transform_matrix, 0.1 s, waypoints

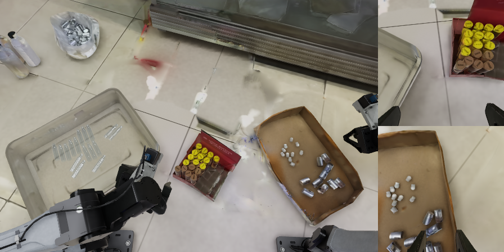R 303 -420 156, 40 17 -90, 32 -95 -4, 34. L 158 150 159, 61 -27 -75, -41 -91 0, 92. Camera -2 52 800, 45 1 -90, 4 -100 1
right matrix: 0.858 0.316 0.404 0.303 0.268 -0.948 0.171 -0.420 0.437 -0.038 -0.899 0.156; gripper: 0.034
left matrix: 0.681 -0.408 0.608 0.158 -0.304 -0.913 -0.271 0.150 0.666 -0.001 -0.746 0.159; gripper: 0.092

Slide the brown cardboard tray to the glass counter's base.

right matrix: 0.833 0.378 0.404 0.309 0.316 -0.924 0.213 -0.424 0.454 -0.050 -0.890 0.137; gripper: 0.033
left matrix: 0.656 -0.400 0.640 0.151 -0.290 -0.916 -0.276 0.135 0.697 -0.005 -0.717 0.146
